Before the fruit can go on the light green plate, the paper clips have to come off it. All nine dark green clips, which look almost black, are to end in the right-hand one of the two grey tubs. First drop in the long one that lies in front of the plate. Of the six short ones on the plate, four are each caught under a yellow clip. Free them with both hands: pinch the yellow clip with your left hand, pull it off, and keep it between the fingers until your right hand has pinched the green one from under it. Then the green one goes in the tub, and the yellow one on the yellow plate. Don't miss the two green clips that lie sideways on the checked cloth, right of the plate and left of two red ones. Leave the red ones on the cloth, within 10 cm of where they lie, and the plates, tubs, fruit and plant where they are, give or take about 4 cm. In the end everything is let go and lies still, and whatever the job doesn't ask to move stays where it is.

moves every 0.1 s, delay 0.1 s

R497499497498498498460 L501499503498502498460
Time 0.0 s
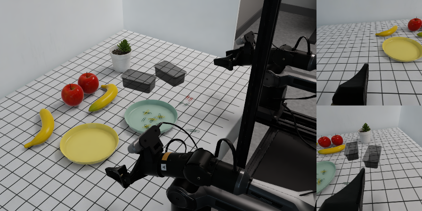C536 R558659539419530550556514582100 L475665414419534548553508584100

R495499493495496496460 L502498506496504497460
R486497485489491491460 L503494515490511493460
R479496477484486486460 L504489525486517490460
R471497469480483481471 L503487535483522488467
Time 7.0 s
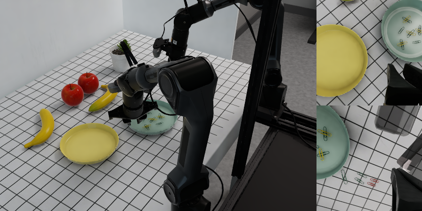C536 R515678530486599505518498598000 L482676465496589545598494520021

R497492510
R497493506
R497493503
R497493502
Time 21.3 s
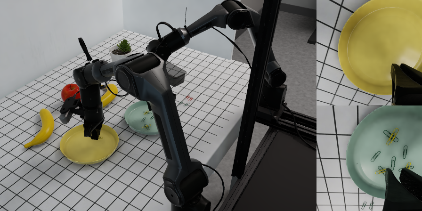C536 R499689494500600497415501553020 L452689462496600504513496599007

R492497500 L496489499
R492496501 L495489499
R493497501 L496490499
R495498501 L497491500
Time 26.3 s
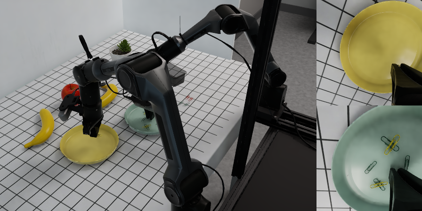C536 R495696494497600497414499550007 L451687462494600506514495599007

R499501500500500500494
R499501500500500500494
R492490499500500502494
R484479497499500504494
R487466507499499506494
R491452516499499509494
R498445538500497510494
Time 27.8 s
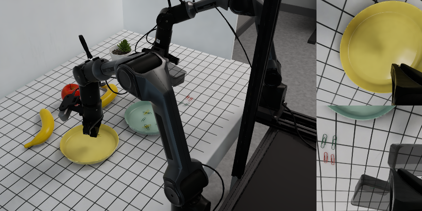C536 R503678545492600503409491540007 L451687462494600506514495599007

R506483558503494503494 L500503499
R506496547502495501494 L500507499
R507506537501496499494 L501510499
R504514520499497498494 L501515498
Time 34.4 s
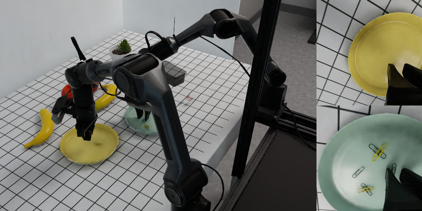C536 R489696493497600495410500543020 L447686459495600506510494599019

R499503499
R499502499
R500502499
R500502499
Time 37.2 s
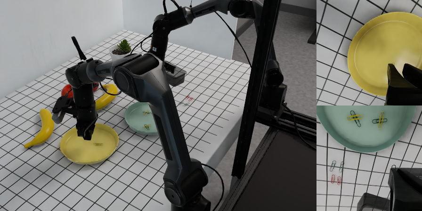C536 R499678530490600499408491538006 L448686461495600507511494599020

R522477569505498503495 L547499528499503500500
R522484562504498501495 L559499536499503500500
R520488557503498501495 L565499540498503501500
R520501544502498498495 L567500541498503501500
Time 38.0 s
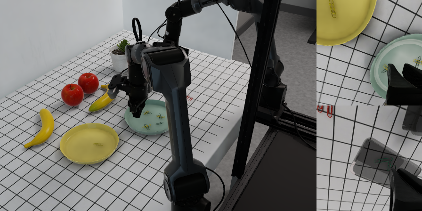C536 R514684560497600502406496534006 L490684488495600507522495597020

R500516501499500498495 L548510529496502500500
R498508501 L530512518496500501500
R498502502500501500495 L516514510496499501500
R497497501 L505511503497498501500
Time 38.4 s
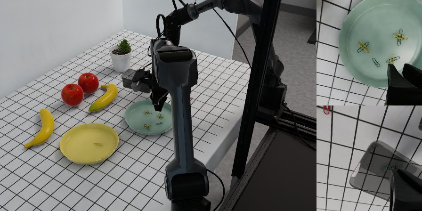C536 R514691559500600500406500533006 L504687496496600504525497597020

R497494501 L499508500497499501500
R497492501 L498505499
R497491501 L498504499
R496491501 L498504498
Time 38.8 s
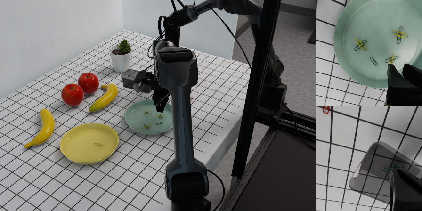C536 R515692559501600500406501533006 L504688497496600503524498597020

R496492501 L498504498
R497492501 L498503499
R498494501 L499502499
R499495500
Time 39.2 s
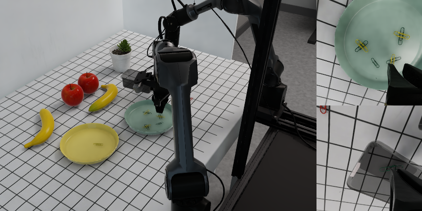C536 R514691560499600500406499534006 L504689496495600501524500597020

R499497500
hold
hold
hold
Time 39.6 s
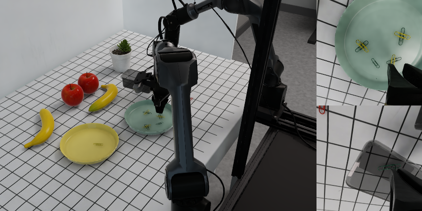C536 R513690560499600501406499534006 L504689496495600501524500597020

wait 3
R500496500500500501516 L501508500500502500500
R501492500501500501516 L501515501500504500500
R501483499501499502511 L501520501500504500500
R501476498501499502500 L501522501501503500500
R499470490501497502500 L500517501
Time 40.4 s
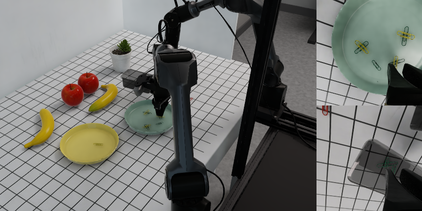C536 R513685560497600502406496534020 L504693496495600500525501597020

R497466484501494502500 L500511501
R494474477501492501500 L500506501
R493483473500491499500 L500504501
R496499481499493497500 L500503500
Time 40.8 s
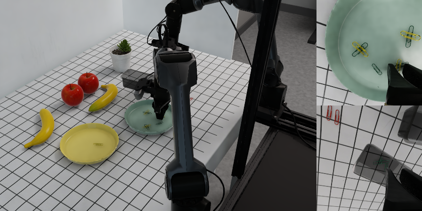C536 R511675553494600502404494528020 L504695496495600501525500597020

R498511490498496496500 L500503500
R500514497499498496500 L500503500
R501515500499499496500 L500503500
R501512500499499497500 L500503500
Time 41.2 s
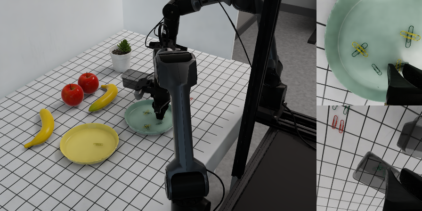C536 R510677550497600501403497525020 L504696496495600501526500597020

R501509501 L500503500
R500507501 L500502500
R500507501 L500502500
R500507500 L500502500
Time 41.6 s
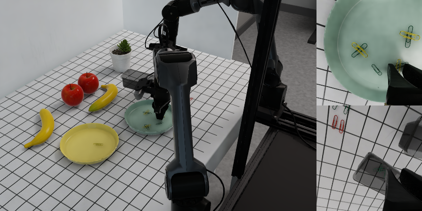C536 R510677551497600501403497525020 L504696496495600502527500596020

R501507500
R501505500
R500503500
hold
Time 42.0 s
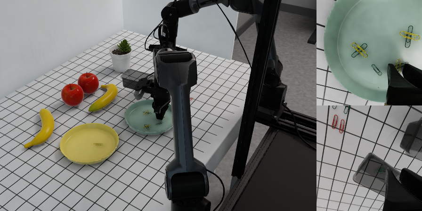C536 R511679550499600500403499525020 L504696496495600502527500596020

hold
hold
hold
L500501500500500500481
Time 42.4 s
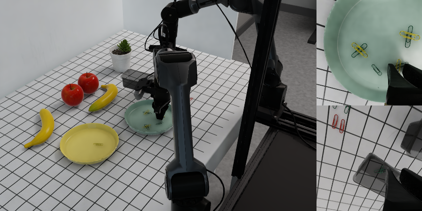C536 R511679550499600500403499524020 L504696496495600502527500596020

L500501500500500500481
L501502500499500500493
L501502499499500499494
L501502499499500499494
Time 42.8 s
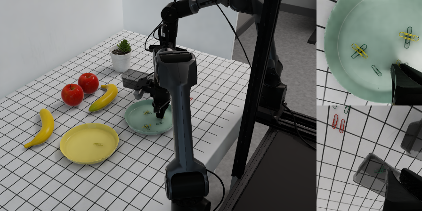C536 R511679550499600500403499524020 L504695496494600502527499596007

L501501499499500499494
L499490507501500500494
L498480514503500500494
L485470507504505501494
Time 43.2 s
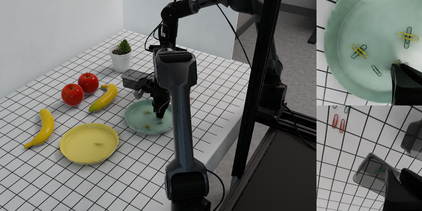C536 R511679551499600500403499524020 L503695498494600503528499596007

L473462495505511502494
R499499495500499501500 L454460481504519503494
R499498488501497501500 L439462472503524504494
R497501470501494501500 L432471467501528505494
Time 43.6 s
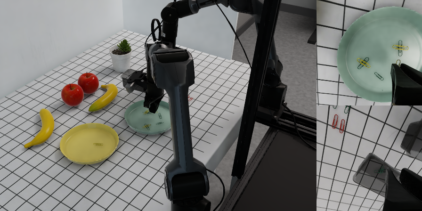C536 R510679549499600500403499523020 L492688495494600507545497589007

R495502454500491501500 L430476466500529505494
R492505437500488502500 L430480466499530505494
R491507428500487502500 L430482467499531505494
R491510424500486502500 L433486466499531505494
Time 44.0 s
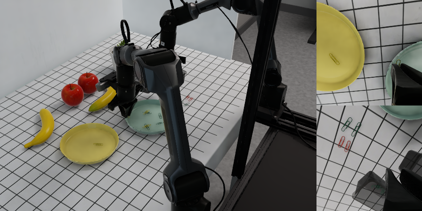C536 R508682531499600500400499508020 L469686483494600507571500570007

R491511424500486502500 L435488465498530504494
R491513430500487501500 L446492467498526503494
R492517435500489500500 L456496471499522503494
R494516454500493499500 L472497479499516502494
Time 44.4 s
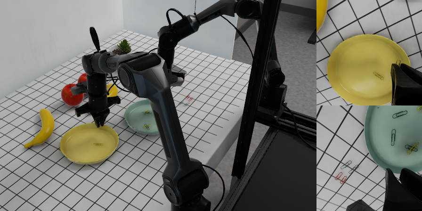C536 R505686505499600500401499489020 L450687472495600505589502545007

R495513469500496499500 L483498486500510501494
R496507486 L492496492500505501494
R497503495 L496493496
L497490499
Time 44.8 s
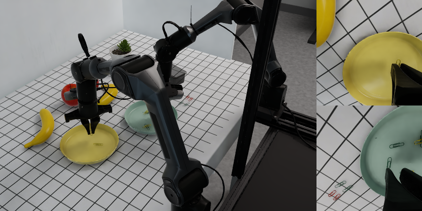C536 R504689498500600501401500485020 L447690468496600504593502537007

L496489499
L497489499
L497489500
L498490500
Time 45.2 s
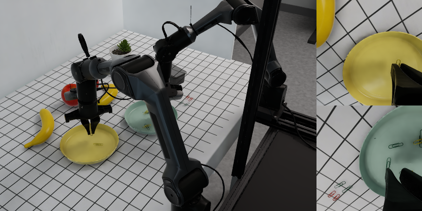C536 R503689498500600501401500486020 L447689468496600505593502537007

L498493500
L499495500
L499497500
hold
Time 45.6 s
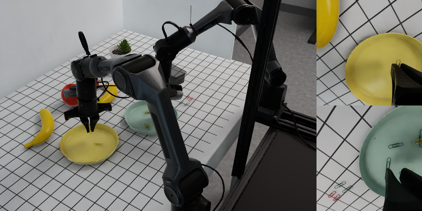C536 R503689498500600501401500486020 L447687469495600506593503537007

hold
hold
hold
R500508500500498500500
R499516500500497500500
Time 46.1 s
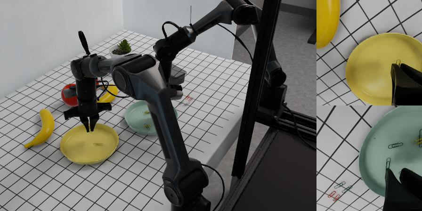C536 R503689498499600500401499486020 L446687469495600506593503537007

R500520500
R503522501
R504517501
R503512502
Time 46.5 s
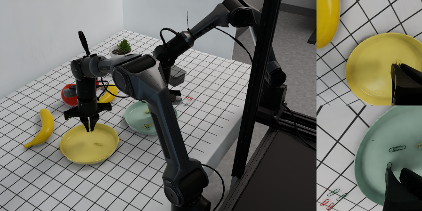C536 R502695497498600500401499485020 L446687469495600506593503537007

R503507502
R504504502
R504504502
R504504502
R504504502
R504504502
R504504502
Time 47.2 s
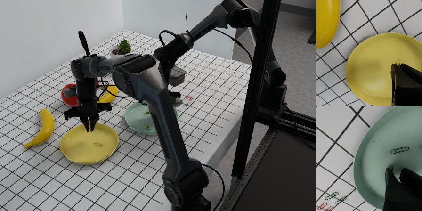C536 R502696497498600500401498484020 L446687469495600506593503537007

R504503501
R504503501
R503503501
R503503501
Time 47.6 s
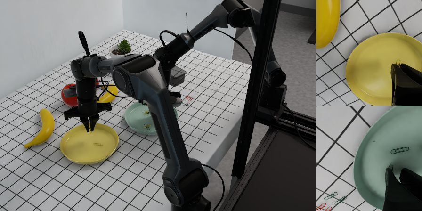C536 R502696497498600500401498484020 L446687469495600506593503537007

R503503501
R503503501
R503502501
R503502501
R503503501
R503503501
R503502501
R503502501501500499480
R503503501501500499480
R500502500500500500493
R499502500500500500494
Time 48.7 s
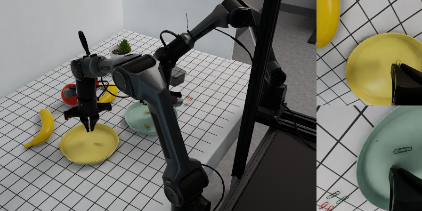C536 R503696498499600500401499483007 L446687469495600506593503537007

R499502500500500500494
R499502500500500500494
R492491499500500502494
R485480497499500504494
R486466506499503506494
R489452515499505508494
R495445536499511509494
R498443553499516510494
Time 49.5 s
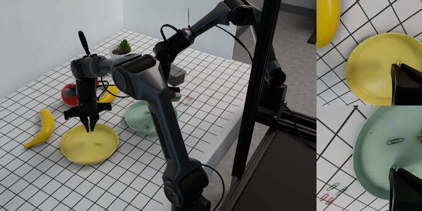C536 R501688503494600500401494488007 L446687469495600506593503537007

R502451567499520508494
R504457573499522506494
R505464574499522505494
R505467574499523505494
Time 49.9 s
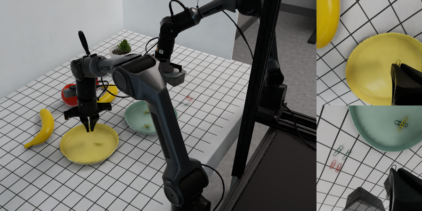C536 R503678528490599504401490512007 L446687469495600506593503537007

R502470571499522505494
R501473569499521505494
R502483562499519504494
R504493557498518502494
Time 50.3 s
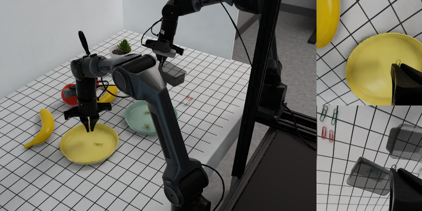C536 R506673553489599507408487536007 L446687469495600506593503537007

R505509541497514499494 L500502500
R506520527496511497494 L500504500
R503525511496506497494 L500510500
R499524502497503497494 L500516499
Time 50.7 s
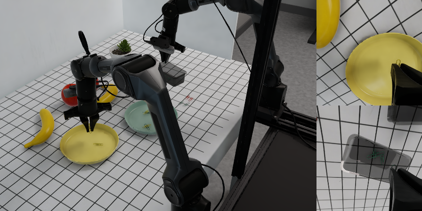C536 R511682565497600504412496548007 L446687469494600506593503537007

R495518498497502499494 L500520499
R493513498498502500494 L500524499
R492506498 L500521499
R491501499 L500517499
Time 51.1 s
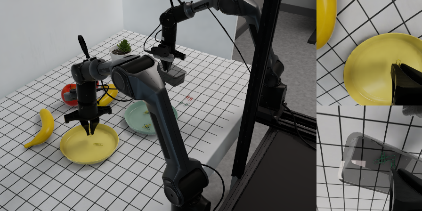C536 R512690565502600501412501548007 L446692468494600506593503537007

R491496499500502503494 L500512499
R491493499500502503494 L501509499
R491491498500502503494 L501508499
R491490498500501504494 L501507499
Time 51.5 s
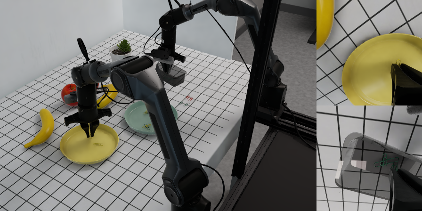C536 R512692565503600500412502548007 L446693468494600506593503537007

R491490499500501504494 L501507499
R491490499500501503494 L501507499
R491490499501501503494 L501506499
R493492499 L501504499
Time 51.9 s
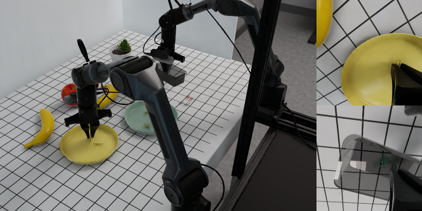C536 R511691565501600500413501549007 L446694468495600506593503537007

R496494500 L501502500
R498495500
R498496500
R499497500
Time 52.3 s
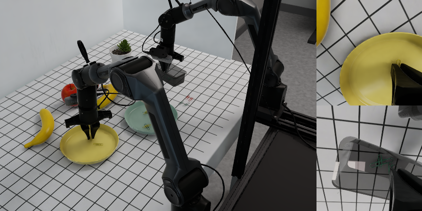C536 R510690564500600501413499549007 L446694468495600506593503537007

hold
hold
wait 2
R500496500500500501515 L500494498500502500514
R500492500500500501515 L500488496501504501514
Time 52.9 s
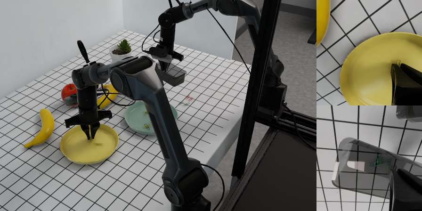C536 R510689564499600501413499549010 L446695468495600506593503537010

R501480499501500503510 L503481486500514501511
R501471498502501504500 L504474476499524502500
R501472477501506504500 L504478477498524501500
R501479457499511504500 L504484481498520501500
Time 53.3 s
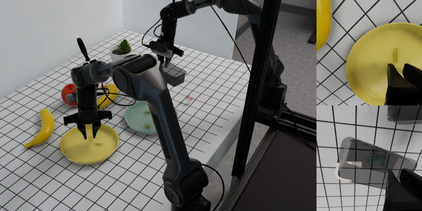C536 R508680564493600504415492551020 L446689463494600507598505518020

R500491435496515502500 L504491489498512500500
R498499424496518501500 L504494494499506500500
R498505420495521499500 L502495497
R497508420496522499500 L502495498
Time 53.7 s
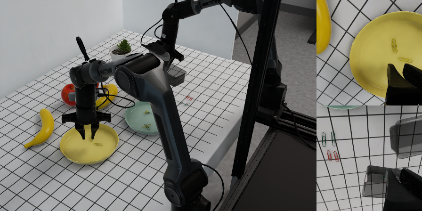C536 R507678539491600500426493567020 L447687460494600506599505509020

R496511422496522499500 L501496499
R496513422497522498500 L502496499
R496516423497522498500 L501497499
R496520424498522497500 L501498499
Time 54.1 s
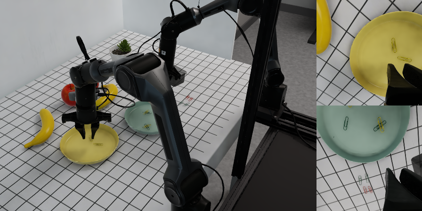C536 R505680511492600498444497583020 L447687460494600506599505508020

R496522435499519496500
R497522445500516495500
R499521466501511495500
R501521483502507495500
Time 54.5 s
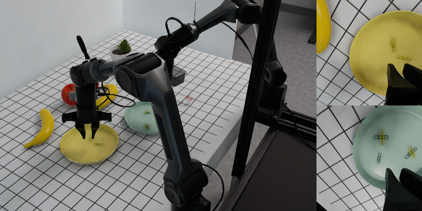C536 R502685489493600497460500592020 L447686460494600506600505508020

R501516496502504497500
R501511502502501498500
R501507504
R502506504502500498500
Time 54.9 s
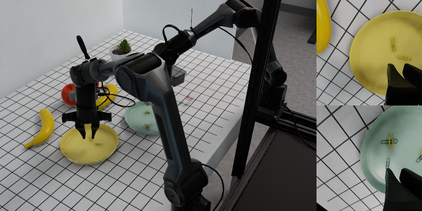C536 R502688487495600497463501593020 L447686460494600506600505508020

R502506504502500498500
R502506504502500498500
R501505504
R501504503
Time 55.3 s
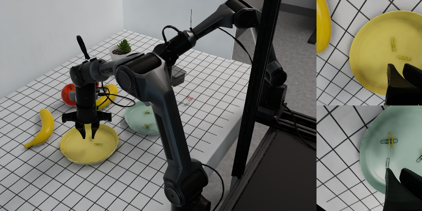C536 R503689488496600498463500593020 L447686460494600506600505508020

R500502501
hold
hold
hold
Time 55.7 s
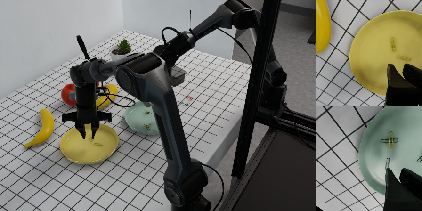C536 R503689488496600499463500593020 L447686460494600506600505508020

hold
R499507498
R497515497
R497519498
R497519498
R498514498
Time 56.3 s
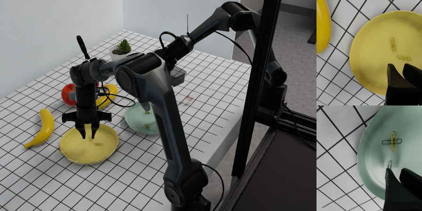C536 R502694488497600499464500593020 L447686460494600506600505508020

R500510499
R501506499
R501504499
R501503499
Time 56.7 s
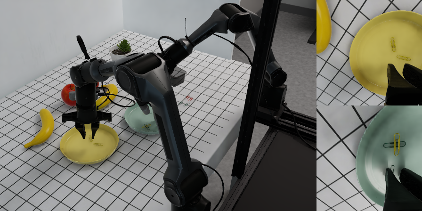C536 R502696488497600499464500593020 L447686460494600506600505508020

R501502499
R501502499
R501502499
R501502499
R501502499
R501502499
R501502499
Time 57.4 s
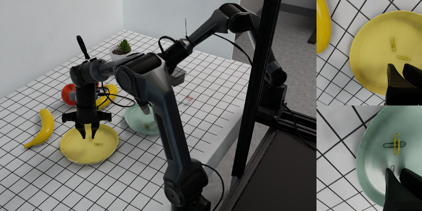C536 R502696488496600499464499593020 L447686460494600506600505508020

R501502500
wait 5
R501501500500501499480
R501501500500501499480
R501502500500501499493
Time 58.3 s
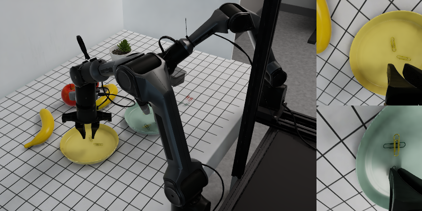C536 R502696488496600499464499593006 L447686460494600506600505508020

R501501500500500499495
R501501500500500499495
R501501500500500499495
R494490498500500501495
R487478497500500503495
R489467512499501505495
